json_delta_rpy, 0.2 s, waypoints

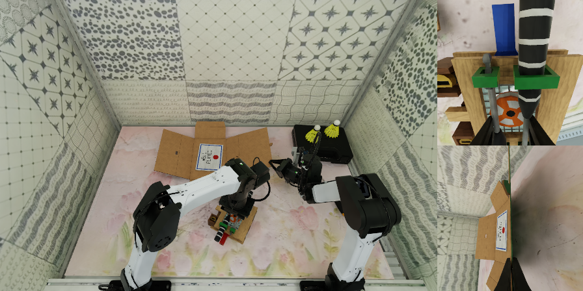R 451 -165 97, 72 62 -32, 0 -46 -89, 3. L 225 -4 110, -3 2 -100, -46 -89 0, 37. Camera -109 49 882, 64 1 -77, 0 -100 0

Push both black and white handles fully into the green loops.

{"right": {"position": {"x": 0.6, "y": 0.0, "z": 0.1}, "rotation": {"roll": -0.2, "pitch": -0.3, "yaw": -0.6}, "grip": 0.00}, "left": {"position": {"x": 11.1, "y": -2.2, "z": 14.6}, "rotation": {"roll": -0.9, "pitch": -1.5, "yaw": 25.0}, "grip": 0.34}}
